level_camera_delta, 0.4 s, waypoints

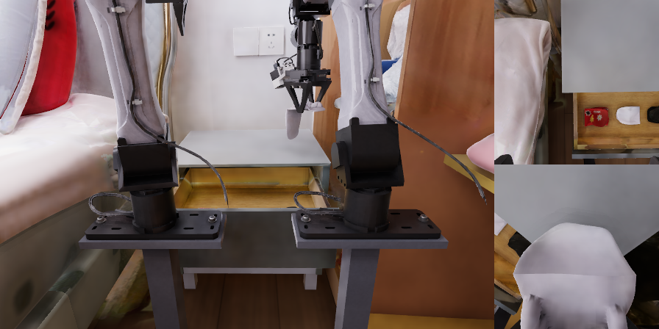R 147 137 766, 0 100 -5, 72 4 69, 55. L -180 -44 686, 3 88 47, 100 0 -6, 92. Camera 594, -1 35 94, 100 3 0

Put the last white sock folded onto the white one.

R462517407505452501496 L500500500500500500501
